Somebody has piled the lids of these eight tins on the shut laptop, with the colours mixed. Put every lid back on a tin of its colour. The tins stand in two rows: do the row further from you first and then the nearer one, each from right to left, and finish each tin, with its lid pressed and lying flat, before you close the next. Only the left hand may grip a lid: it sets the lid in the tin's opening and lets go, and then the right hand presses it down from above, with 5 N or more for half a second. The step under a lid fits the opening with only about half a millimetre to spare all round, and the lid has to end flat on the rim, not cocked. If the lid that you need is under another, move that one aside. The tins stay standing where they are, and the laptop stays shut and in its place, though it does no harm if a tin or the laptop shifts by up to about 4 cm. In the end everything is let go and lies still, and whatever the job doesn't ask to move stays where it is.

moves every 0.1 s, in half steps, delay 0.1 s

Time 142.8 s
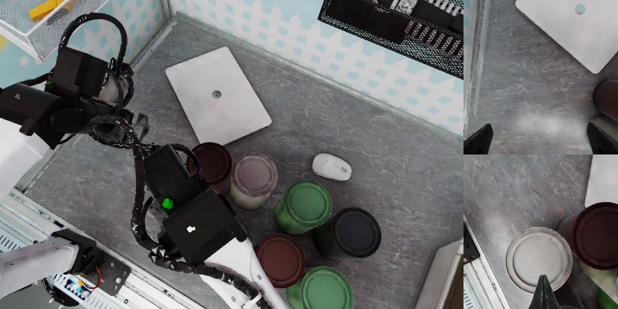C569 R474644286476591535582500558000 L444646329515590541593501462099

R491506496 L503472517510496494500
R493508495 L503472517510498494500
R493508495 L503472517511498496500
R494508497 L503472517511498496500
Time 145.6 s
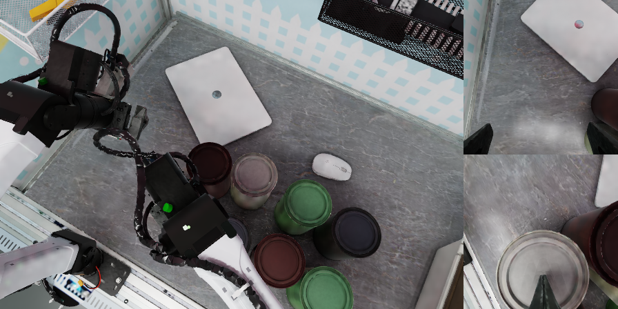C569 R473654286476591534581499559000 L444642332517587546593501464099

R549620433456502468500
R549620433456500468500
R535592449465500476500
R523566468477502484500
R514540480486502492500
R503516494496502498500
R505518493
R507520492494502497500
R506520490494502497500
R506520490494502497500
R506520490494502497500
R506520490494502497500
R506520490494500497500
R507520492494500497500
R507520492494500497500
R507518492494500497500
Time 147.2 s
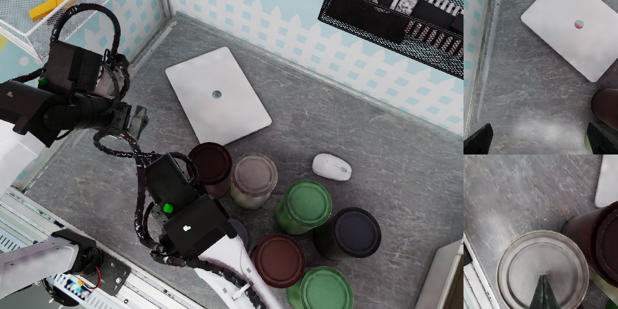C569 R473654286476591534581499559000 L444642332517587546593501464099

R507518492494500497500
R506518490494500497500
R507520492494500497500
R502502496497500499500
R500486500501502502500
R500482500
R500480500
R500462500
R500444500
R510424501
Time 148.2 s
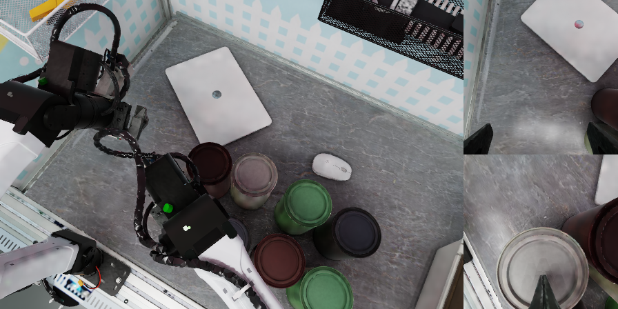C569 R473653286477592533581499559000 L444642332517587546593501464099

R522414499505506504500
R559422487504512502500
R589426478504518502500
R628426470504526502540
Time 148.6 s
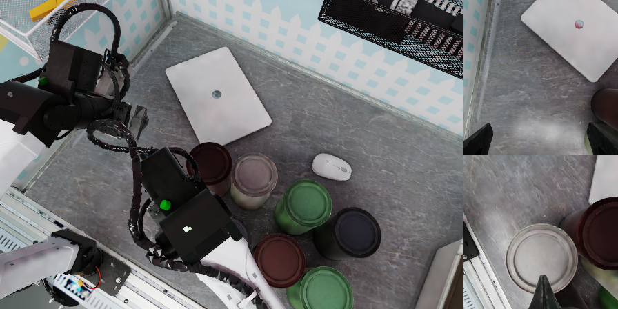C569 R476647284478592531582500558000 L444642332517587546593501464099

R650416468508532507540
R654416466511534507540
R649424467513534506540
R629438472512528505540
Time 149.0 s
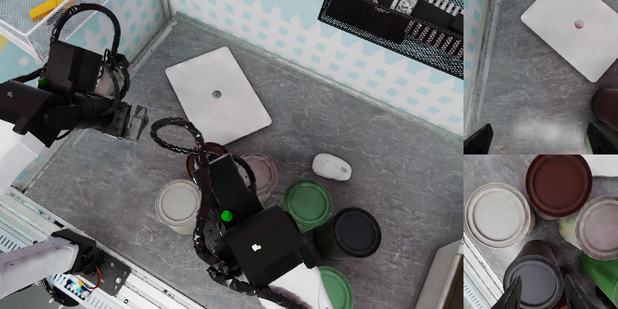C569 R499640278484593532590500544055 L444642332517587546593501464099

R614448473509524504536
R584456481509518504521
R561460486509512504509
R533464490509506504500
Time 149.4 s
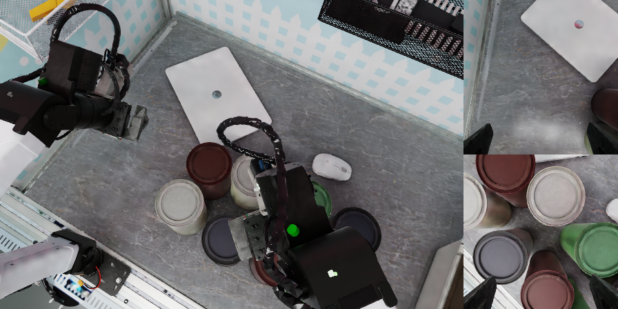C569 R518636275489593535595500530098 L444642332517587546593501464099

R518466494511502503500
R510468497511498503500
R508468498511498503500
R506466499511498503500
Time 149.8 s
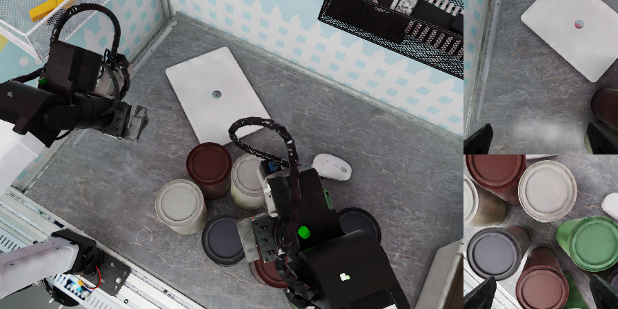C569 R519636274490593534596500529098 L444642332517587546593501464099

R506464499511500503500
R506468499511500503500
R503476501508500502500
R502486503
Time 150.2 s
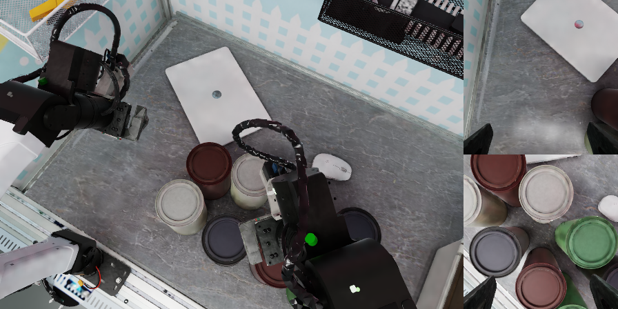C569 R520633273489592537596499529098 L444642332517587546593501464099

R499494505
R497498506
R497498506
R498500504
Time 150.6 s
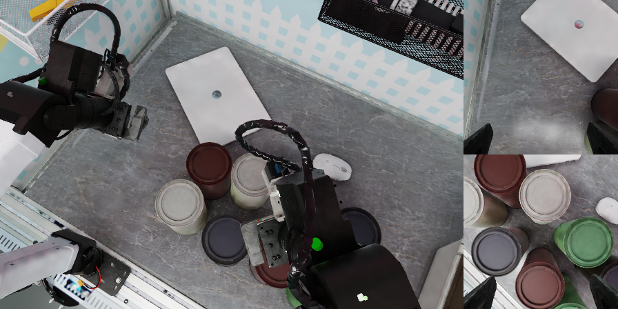C569 R520632273489591539596499530098 L444642332517587546593501464099

R498502504
R498502504
R498504504
R499504503
R499506503
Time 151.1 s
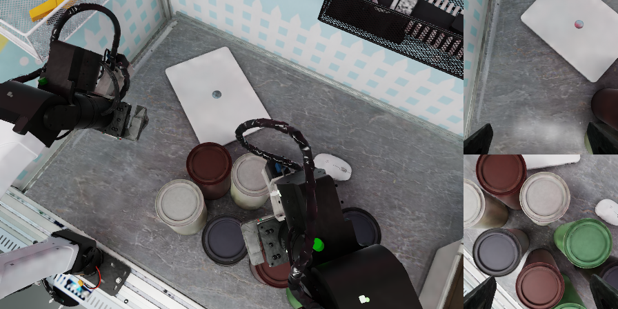C569 R520631274488591539596499530098 L444642332517587546593501464099

R498506501
R498504501
hold
hold
hold
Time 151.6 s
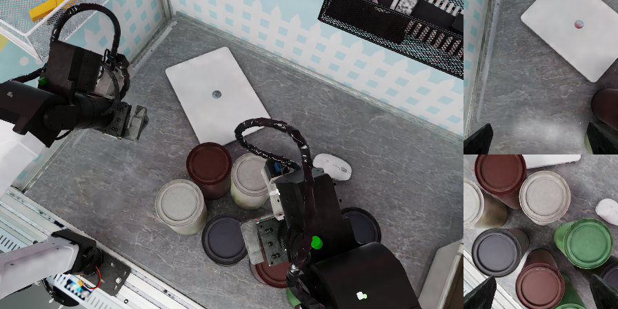C569 R520632274489591539596499530098 L444642332517587546593501464099

hold
hold
hold
hold
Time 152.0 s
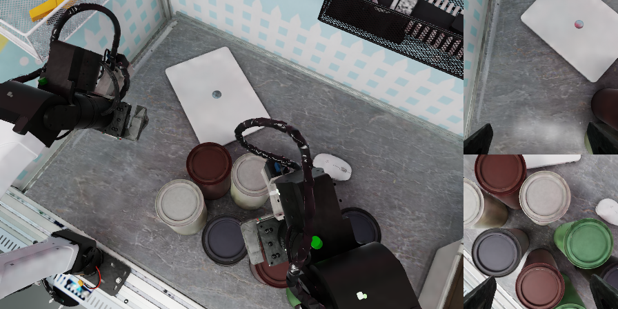C569 R520632274489591539596499530098 L444642332517587546593501464099

hold
hold
hold
hold
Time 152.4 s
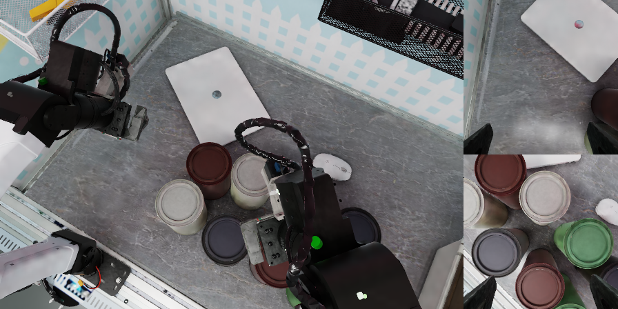C569 R520632274489591539596499530098 L444642332517587546593501464099

hold
hold
hold
hold
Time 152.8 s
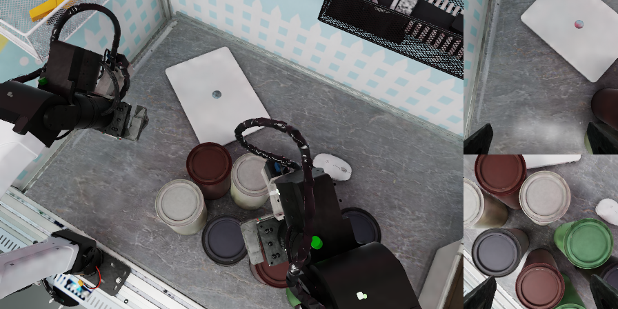C569 R520632274489591539596499530098 L444642332517587546593501464099

done
